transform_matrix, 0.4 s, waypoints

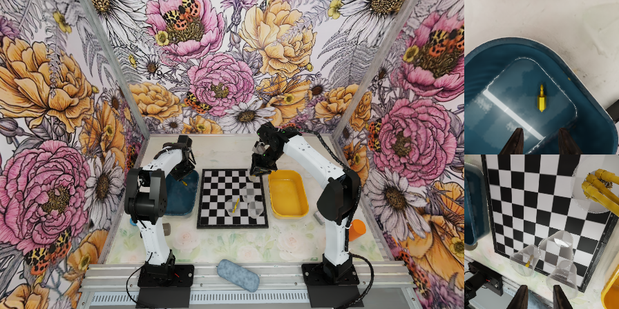R 347 -35 183, -3 42 -90, 10 -90 -43, 24. L 402 295 79, 17 17 -97, 70 -71 0, 32. Camera -126 68 879, 64 -1 -77, -1 -100 1
right matrix: 0.994 0.103 -0.030 0.347 0.106 -0.899 0.425 -0.035 0.017 -0.425 -0.905 0.183; gripper: 0.024
left matrix: 0.690 0.704 0.171 0.402 0.684 -0.710 0.167 0.295 0.239 0.002 -0.971 0.079; gripper: 0.032

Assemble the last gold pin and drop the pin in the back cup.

right matrix: 0.956 0.152 -0.249 0.307 0.242 -0.891 0.385 -0.003 -0.163 -0.429 -0.889 0.150; gripper: 0.025
